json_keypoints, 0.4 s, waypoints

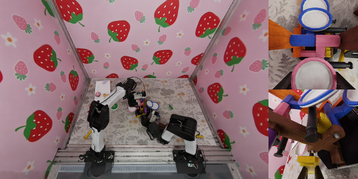R 274 -4 58, 87 45 -22, 6 -54 -84, 13. L 361 46 126, 4 -45 -89, -99 -11 1, 69. Camera -118 62 886, 63 0 -78, -1 -100 -1
{"right": {"points": [170.0, -57.8, 85.0, 272.9, 4.8, 72.2, 275.0, -12.8, 44.6]}, "left": {"points": [355.7, 100.2, 232.6, 316.7, 41.3, 125.8, 405.4, 51.0, 125.4]}}

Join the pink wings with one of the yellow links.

{"right": {"points": [177.8, -54.6, 88.2, 281.5, 3.4, 68.8, 282.5, -7.5, 52.0]}, "left": {"points": [356.3, 99.1, 232.6, 337.5, 42.9, 125.5, 385.1, 48.1, 125.1]}}
